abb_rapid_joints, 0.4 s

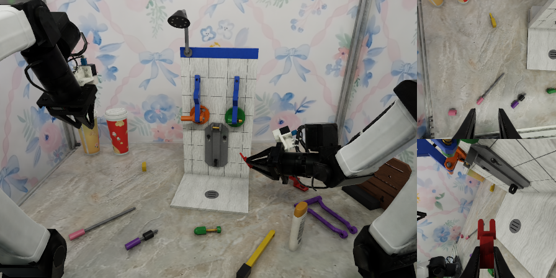R joints 12 76 21 37 -44 45, 298 -118 147, 52 82 -23, 34 -45 -83, 15. L joints -3 68 85 -79 2 3, 253 289 278, 46 -5 -89, -12 -99 0, 25. Camera -317 18 484, 92 -2 -40, -2 -100 1
T_ROB_R: MoveAbsJ [12.0,75.9,21.1,36.8,-43.9,45.3], vmax, fine, tool0;
T_ROB_R: g_MoveTo 15.1;
T_ROB_L: MoveAbsJ [-2.8,68.0,85.0,-79.1,2.2,3.2], vmax, fine, tool0;
T_ROB_L: g_MoveTo 25.4;

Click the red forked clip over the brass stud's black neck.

T_ROB_R: MoveAbsJ [21.2,72.6,20.3,49.2,-23.7,72.6], vmax, fine, tool0;
T_ROB_R: g_MoveTo 0.0;
T_ROB_L: g_MoveTo 24.7;
